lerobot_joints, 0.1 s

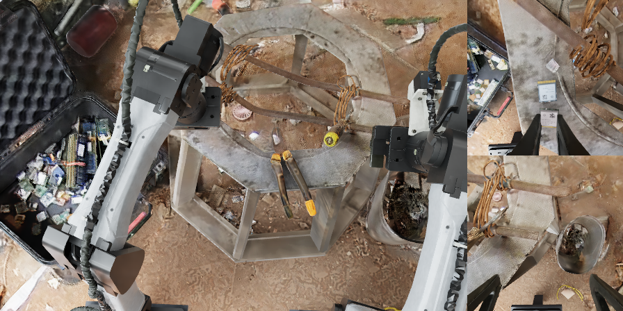R joints -14 77 99 -84 -7 -11, 276 -256 410, 48 0 -88, -2 -100 -1, 93. L joints -22 101 119 -91 -2 -21, 332 85 379, 28 -8 -96, -2 -100 8, 18. Camera -45 7 1096, 39 2 -92, 4 -100 0
{"right_j1.pos": -13.7, "right_j2.pos": 77.3, "right_j3.pos": 99.3, "right_j4.pos": -84.2, "right_j5.pos": -6.7, "right_j6.pos": -10.9, "right_grip.pos": 100, "left_j1.pos": -21.5, "left_j2.pos": 100.7, "left_j3.pos": 118.6, "left_j4.pos": -91.0, "left_j5.pos": -1.7, "left_j6.pos": -20.6, "left_grip.pos": 19}

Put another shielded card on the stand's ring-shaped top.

{"right_j1.pos": -13.7, "right_j2.pos": 77.3, "right_j3.pos": 99.3, "right_j4.pos": -84.2, "right_j5.pos": -6.7, "right_j6.pos": -10.9, "right_grip.pos": 100, "left_j1.pos": -22.2, "left_j2.pos": 100.6, "left_j3.pos": 118.2, "left_j4.pos": -91.2, "left_j5.pos": -0.5, "left_j6.pos": -20.1, "left_grip.pos": 16}
